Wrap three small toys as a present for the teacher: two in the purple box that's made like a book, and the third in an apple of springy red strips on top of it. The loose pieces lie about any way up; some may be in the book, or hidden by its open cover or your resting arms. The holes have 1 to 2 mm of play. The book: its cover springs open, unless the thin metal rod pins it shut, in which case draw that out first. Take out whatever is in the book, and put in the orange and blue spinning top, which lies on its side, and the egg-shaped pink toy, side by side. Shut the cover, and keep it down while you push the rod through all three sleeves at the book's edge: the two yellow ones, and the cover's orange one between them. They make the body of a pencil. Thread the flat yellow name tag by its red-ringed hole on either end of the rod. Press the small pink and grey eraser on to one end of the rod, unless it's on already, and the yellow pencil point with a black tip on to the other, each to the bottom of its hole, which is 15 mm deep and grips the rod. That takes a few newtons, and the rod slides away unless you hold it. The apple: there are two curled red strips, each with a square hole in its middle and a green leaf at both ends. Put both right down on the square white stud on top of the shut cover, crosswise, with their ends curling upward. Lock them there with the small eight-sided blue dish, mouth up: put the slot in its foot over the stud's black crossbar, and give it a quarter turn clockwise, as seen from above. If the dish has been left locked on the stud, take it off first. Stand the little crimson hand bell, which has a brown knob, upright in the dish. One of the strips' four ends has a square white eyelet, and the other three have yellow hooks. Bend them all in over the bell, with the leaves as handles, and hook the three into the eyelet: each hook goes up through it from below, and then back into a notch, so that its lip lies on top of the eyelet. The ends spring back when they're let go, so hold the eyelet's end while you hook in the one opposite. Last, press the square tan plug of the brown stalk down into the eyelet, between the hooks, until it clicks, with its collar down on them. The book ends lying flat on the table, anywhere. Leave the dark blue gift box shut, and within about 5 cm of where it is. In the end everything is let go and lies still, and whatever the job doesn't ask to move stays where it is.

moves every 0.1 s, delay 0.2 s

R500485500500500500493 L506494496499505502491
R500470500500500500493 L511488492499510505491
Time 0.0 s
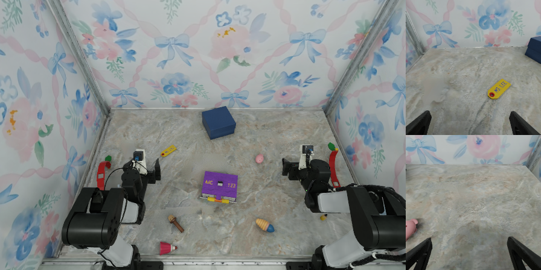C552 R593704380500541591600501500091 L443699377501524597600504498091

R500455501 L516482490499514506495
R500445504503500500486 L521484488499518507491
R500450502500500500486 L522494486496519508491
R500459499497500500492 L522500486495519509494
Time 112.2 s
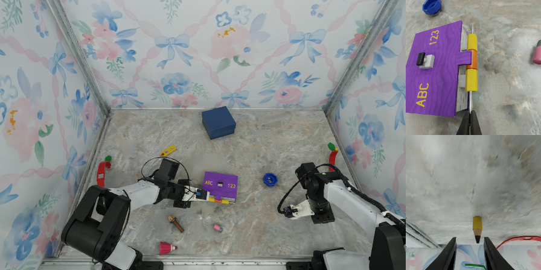C552 R604710322542591496503503600032 L497713341573568510484531406003

R503495507503500498500
R501496506
R500497504
hold
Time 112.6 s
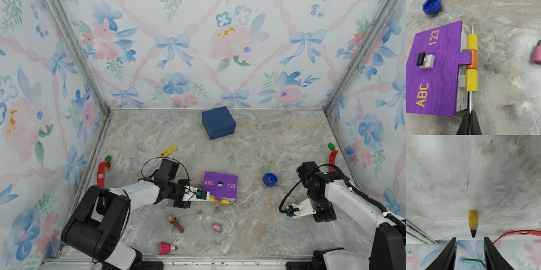C552 R606709324544590498502501600032 L497713341573568510484531406003

hold
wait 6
R504509499499498501500
R507516499499497502500
R509521498499495502500
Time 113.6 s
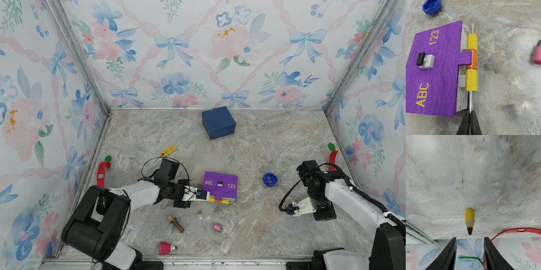C552 R607709325544590499502499600032 L497714341573568510484531406003

R507522497499494502500
R504520499499494502500
R503516502500495502500
R501514501500496502500
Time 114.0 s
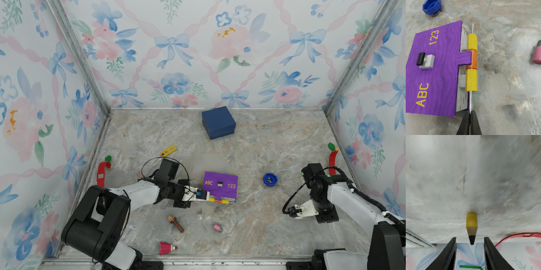C552 R609713324544590499501500600032 L497714341573568510484531406003

R501514499499497502500
R501515497498497502500
R501516497498498502500
R501516497498498502500
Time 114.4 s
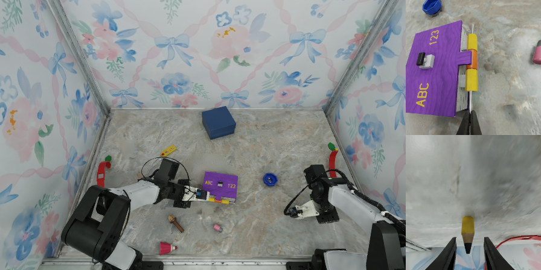C552 R611715325544590502499499600032 L497714341573568510484531406003

R500513497498498502500
R499510497498498502500
R497508496498498502500
R497508495498498502500
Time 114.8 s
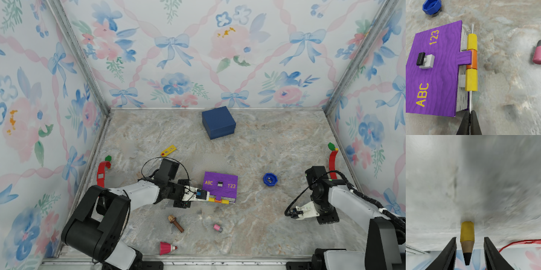C552 R612717325544590502499498600032 L497714341573568510484531406003

R497508494498498502500
R497508494497498502500
R498506495498498501500
R499503498
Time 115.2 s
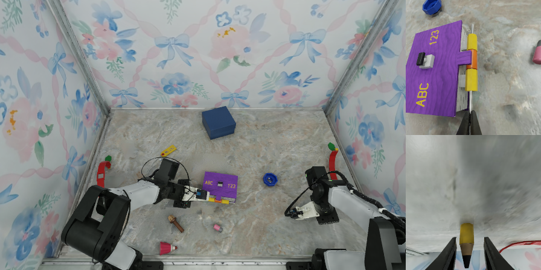C552 R611719325543590501498499600032 L497714341573568510484531406003

R499502499
hold
hold
hold
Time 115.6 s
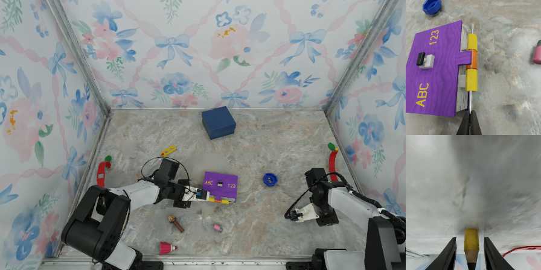C552 R611719324543590501497500600032 L497714341573568510484531406003

hold
R500500500500500500476
R500500500500500500476
R500500500500501500488
R500500500500500500494
R500500500500501500494
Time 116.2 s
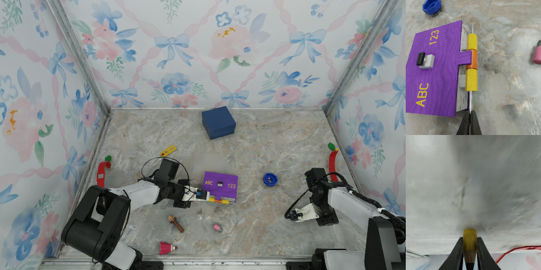C552 R611719324543590501497500600015 L497714341573568510484531406003

R500500500500501500494
R500500500500500500504
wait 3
R499493500
R499486500
R499478500
R499472502
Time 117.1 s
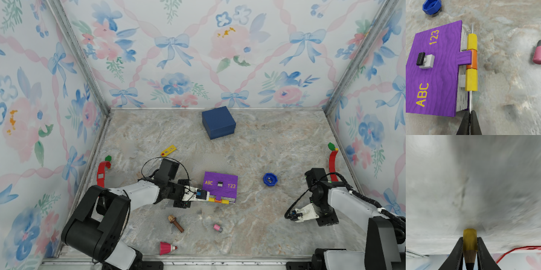C552 R611719323543590500497501600015 L497714341573568510484531406003

R492470503501501504500
R485472501500501508500
R473477500498503516500
R463482500498504521500
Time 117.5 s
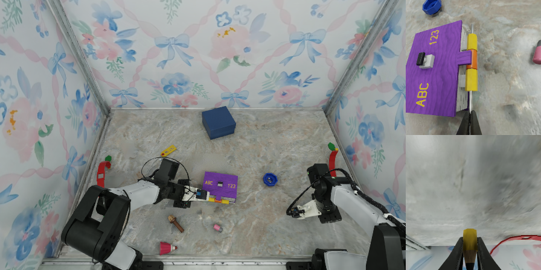C552 R610712325540591501498500600015 L497714341573568510484531406003

R457487500497505525500
R453491500497506527500
R452494499496507529500
R451495501496507530500
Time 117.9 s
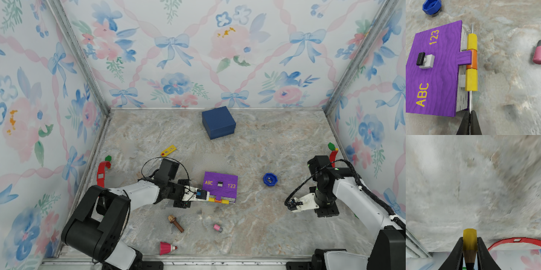C552 R600707327521598499501501600015 L497714341573568510484531406003

R449495502497507530500
R448494504498507530500
R448494505498507531500
R448494507499507531500
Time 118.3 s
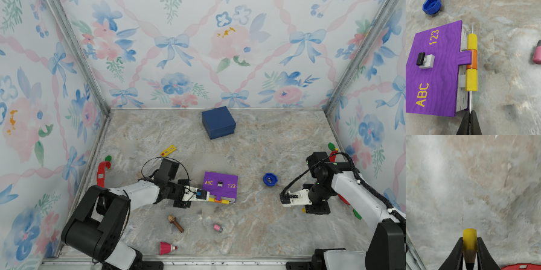C552 R586708327492599494508506599015 L497714341573568510484531406003

R447495510499507531500
R446495511500507532500
R446497509499507532500
R446499507499507533500
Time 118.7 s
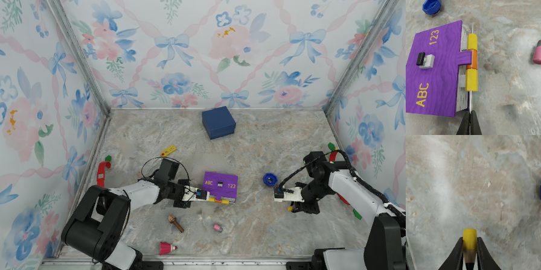C552 R575708329469595494512510599015 L497714341573568510484531406003

R446499508499507533500
R446498509500507533500
R446498511500507534500
R446497512500507534500
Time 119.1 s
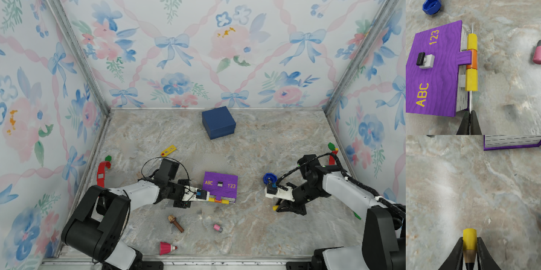C552 R562710330445583495515516598015 L497714341573568510484531406003

R459493512501505527500
R463491514503505525500
R465490514503505524500
R466493510502504523500
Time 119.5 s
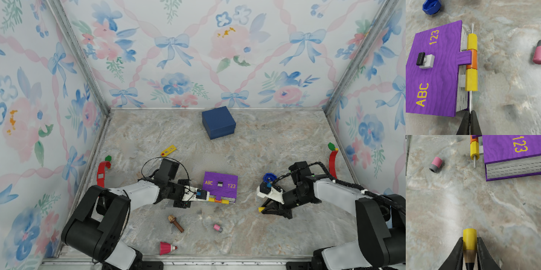C552 R551713331428569497517521596015 L497714341573568510484531406003

R474491509502502519500
R477488511503502517500
R478488511504501516500
R479491506503500515500
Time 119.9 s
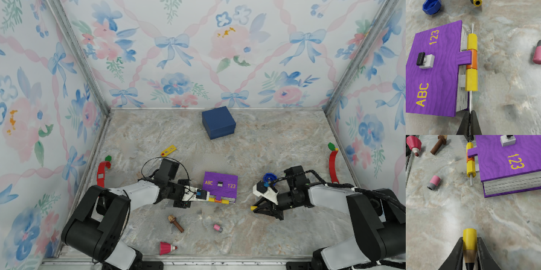C552 R545715333419559501519524595015 L497714341573568510484531406003

R481491505502500514500
R482489506503500514500
R483489506503499514500
R483490504503499513500
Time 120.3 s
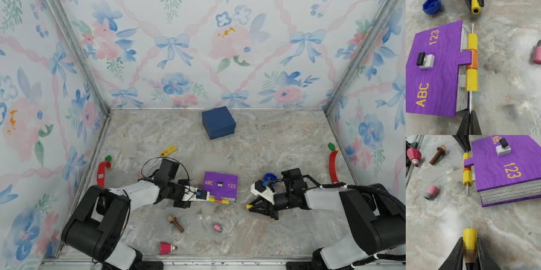C552 R541716333415552503520526594015 L497714341573568510484531406003

R485489504504498512500
R488487503504498510500
R490486503504498508500
R492486502504497507500
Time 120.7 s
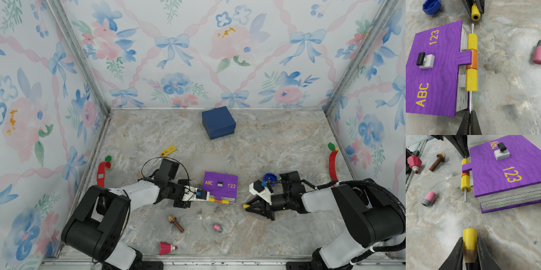C552 R538717334412547504520528594015 L497714341573568510484531406003

R493488499503497506500
R493489499503497506500
R494490499503497505500
R496493499502498504500
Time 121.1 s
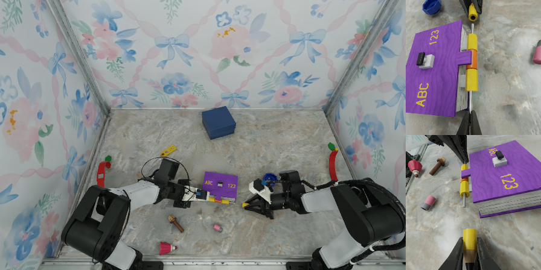C552 R537716335411545505518527595015 L497714341573568510484531406003

R498495500
R500497500
hold
hold
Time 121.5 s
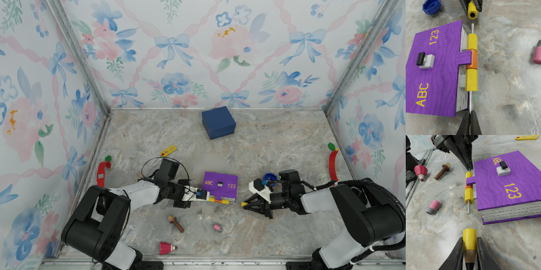C552 R536714335409541504516526595015 L497714341573568510484531406003

hold
R497500501
R494500502
R491499503501499500500
R491500505
R491501507
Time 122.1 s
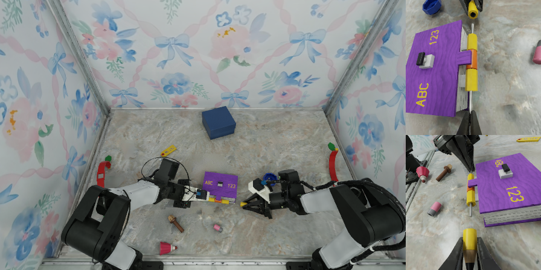C552 R535713334409540502514526596015 L497714341573568510484531406003

R491501508
R492502509
R495503510
R498504511501502498500
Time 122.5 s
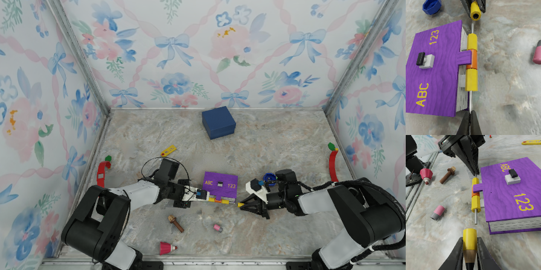C552 R532712333408539500512526596015 L497714341573568510484531406003

R499504511501503498500
R499504511501502497500
R499504510502502497500
R500504509501502498500
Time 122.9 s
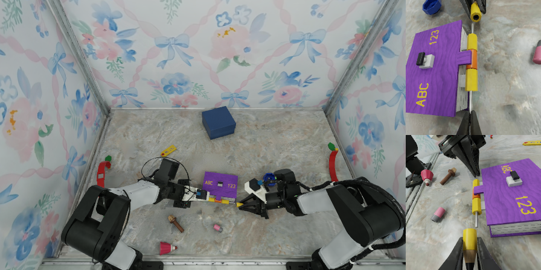C552 R531712334408539501512527596015 L497714341573568510484531406003

R501504504
R501503502
hold
hold
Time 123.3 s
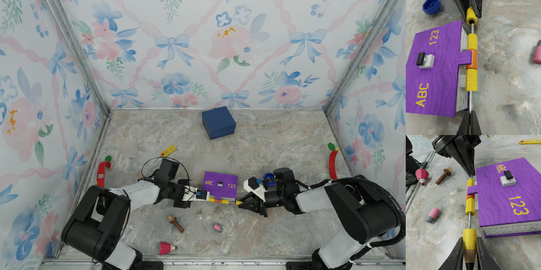C552 R531713336409540502514526596015 L497714341573568510484531406003

hold
hold
hold
R500499500
R499499499
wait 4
R499498499
R499497498
R499497498
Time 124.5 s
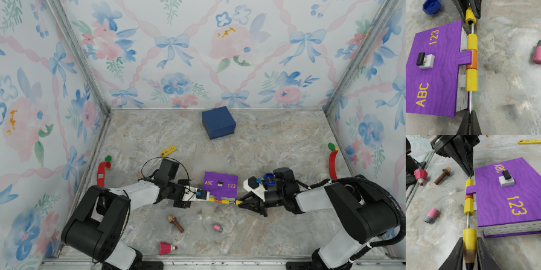C552 R531713336409541502514526596015 L497714341573568510484531406003

R499497498
R500497499
R500497499
R500497499
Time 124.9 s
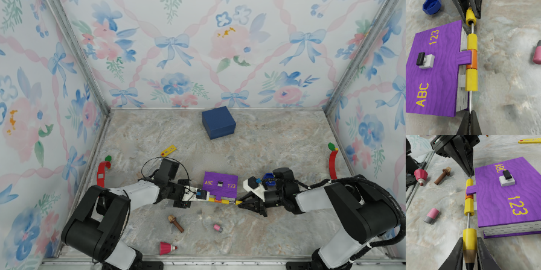C552 R531713336409541502514526595015 L497714341573568510484531406003

R500497499
R500498499
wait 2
R500501498
R500501498
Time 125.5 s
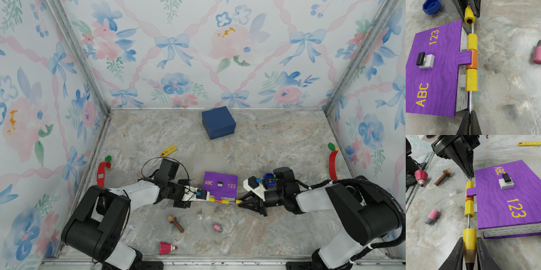C552 R531712336409540502514526596015 L497714341573568510484531406003

R501501498
hold
hold
R501502499
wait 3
L502500500
L505500500
L507500499
L508500499
L509500499
L510500499
R498498500501499500500 L511498499500501498498
R496496500502498501500 L512497499501502498498
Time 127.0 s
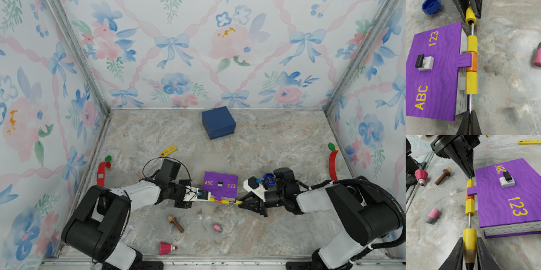C552 R532713336409541503515526595015 L498714341572568511485531406003

R496496500503498501500 L512496499501503497498
R495495501503498501500 L513495498502503496498
R495495501503498502500 L513495499502503496498
R495495501503498502500 L513495499501503497498
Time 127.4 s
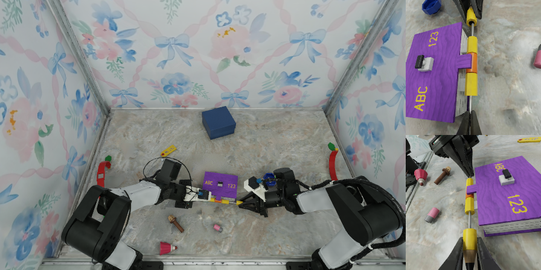C552 R532713335409541503515527595015 L499714341572568511485530406002

R495495501503498502500 L513495499501503497498
R495495501503498502500 L513495499502503496498
R495495501503498502500 L513495499502503496498
R495495501503498502500 L513495499502503496498
R495495501503498502500 L513495498502503497498
R495495501503498502500 L513495499502503497498
R495495501503498502500 L513495499502503496498
R495495501503498502500 L513495499502503496498
R497496501502499501500 L509496500501503497498
R499497502 L505497501501502497498
R499498502 L505497501501502497498
R499498501 L503498501501502498498
R499497502 L500499502
R499497502 L499499502
R499497501 L497500501501501499498
R499497502 L495501501
R499497502 L494501501
R499498501 L495501501
R498498501 L496501500
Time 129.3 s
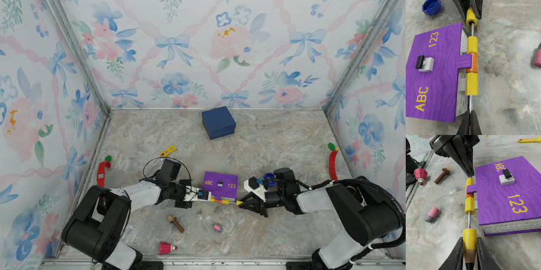C552 R532713335409541503515526595015 L498713341573568511484532407002

R498498501 L497501500
R499497502 L497501500
R499498502 L497501500
R499498501 L498501500
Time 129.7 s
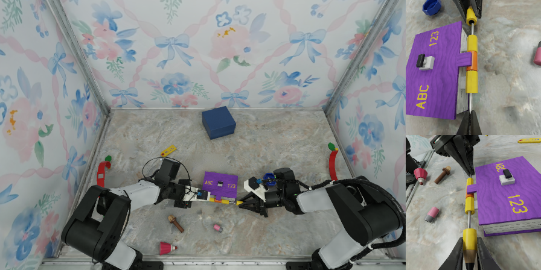C552 R532713336409541503515526595015 L498713341573568511484532407002

R499498500
hold
hold
hold
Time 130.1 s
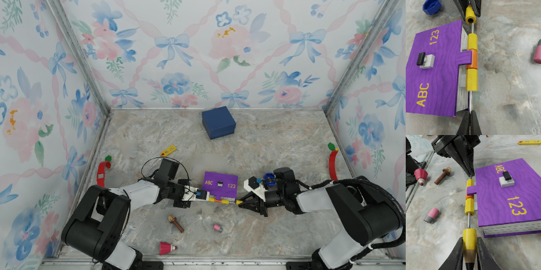C552 R532713336409541503514525596015 L497714341573568510484532407002

L503501499
L506500498
L507500497
L509500497
L509500498
L510500499
R498498500 L510500499
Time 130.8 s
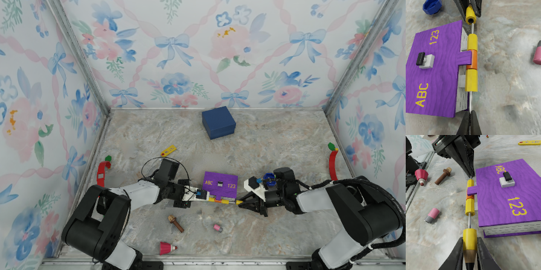C552 R531713336409541503514525596015 L498714341573568510484531406002

R495497500501499501500 L511499499
R495497500 L512498499501501499498
R496497500 L513496498
R496497500 L515495498502503498498
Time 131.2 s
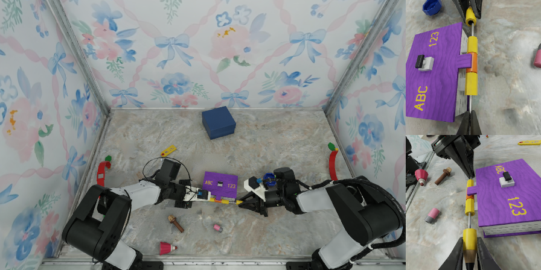C552 R532713336409541503514526596015 L498714341573568510485531406002

R496497499 L516494497502503497498
R496497500 L516494498502503497498
R496497499 L516494498502503497498
R496497500 L516494498502503497498
R495497499 L516494498502503497498
R496497500 L516494498502503497498
R496497500 L516494498502503497498
R495497499 L516493498502503497498
R495497499 L516494498502503497498
R496497499 L516494498502503497498
R496497499 L516494498502503497498
R498498500501500500500 L512495499502503498498
R500500500 L508496500502502498498
R500500500500501500500 L507496500502502498498
L505497501
L502498501502501499498
L501498501
L499499500
L496500501501501500498
L495501500
R501502498 L497501500
R501503497
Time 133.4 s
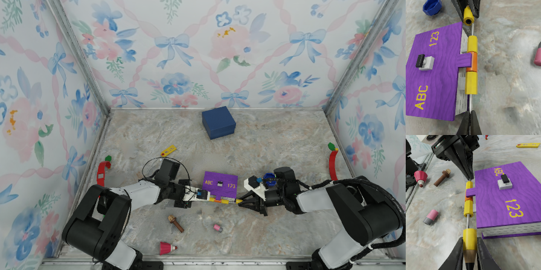C552 R531712337408540504514524596015 L498714341573567510484532406002

R501503497
R501503497
R500502498
hold
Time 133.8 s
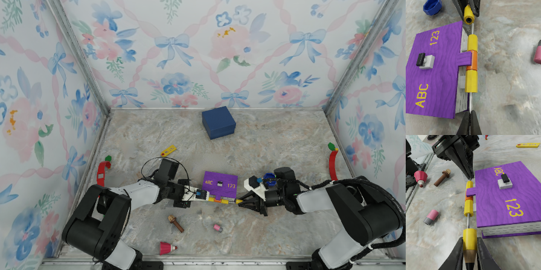C552 R531712336408540504515525596015 L497714341573567510484532407002

hold
hold
hold
R500500500
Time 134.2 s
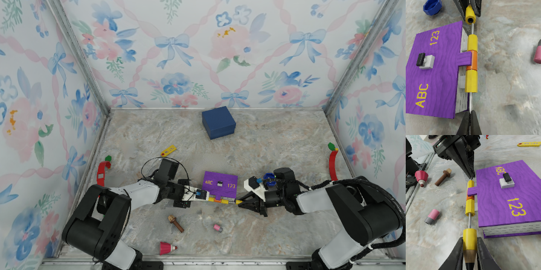C552 R531712336408540503514525596015 L497714342573567510484532407002

R499499499500499499500
R499499499
hold
R499499502
R499498502
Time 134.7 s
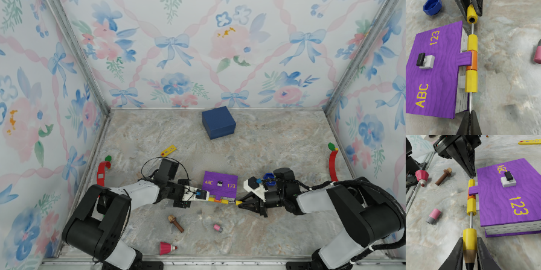C552 R531713335409541502515527595015 L497714342573567510484532407002

R499498503
R499498503
R498497503
R499498503
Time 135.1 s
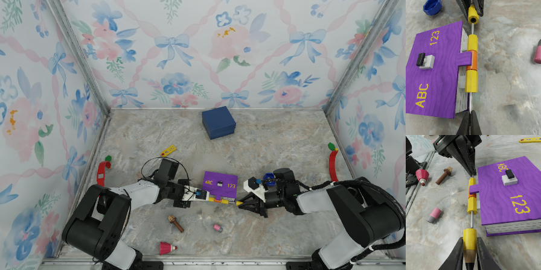C552 R531713335409541502514527595015 L497714342573567510484532407002

hold
hold
hold
hold
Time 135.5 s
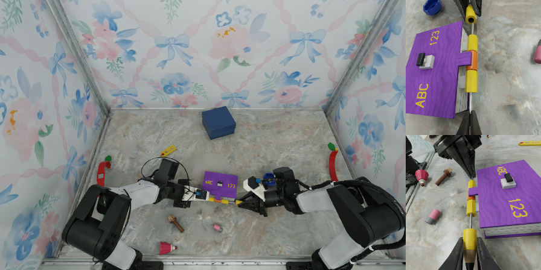C552 R531712336409541502514525596015 L497714342573567510484532407002

R501500501
R501499502500501500500
R501499502
R502499501
R502499501
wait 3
L503500498
L506500497
L508499497
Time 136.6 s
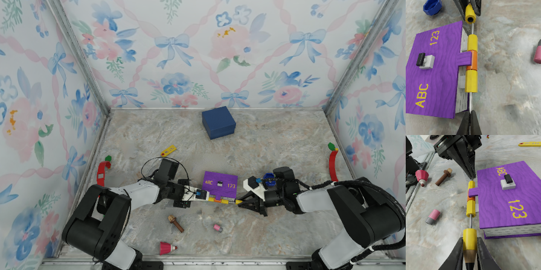C552 R531712336409541503514525596015 L497714341573567510484532407002

L508499498
L510499498
L512499498
R499500499 L512498498501501500498
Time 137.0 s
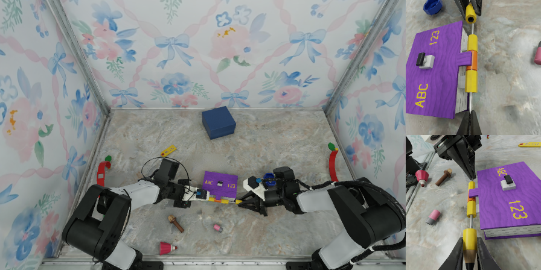C552 R531712336409541503514525596015 L498714341573567510485531406002

R497499498500499501500 L512497498501502499498
R496498499 L513496497502503498498
R495497500502498502500 L514495497502504498498
R495497500502498502500 L515493497502504497498
